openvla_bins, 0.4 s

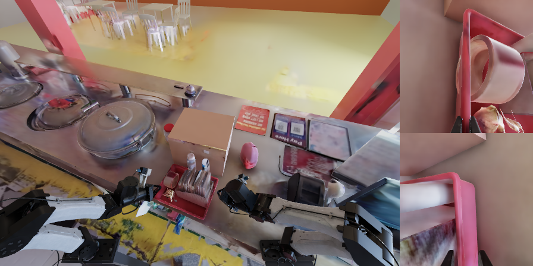R 97 281 765, -45 11 89, 68 68 26, 25. L -204 270 823, 61 -2 79, 79 -11 -61, 8. Camera 836, -2 -68 -74

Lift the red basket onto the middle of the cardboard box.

139 118 156 123 138 134 69 128 128 128 128 128 128 13
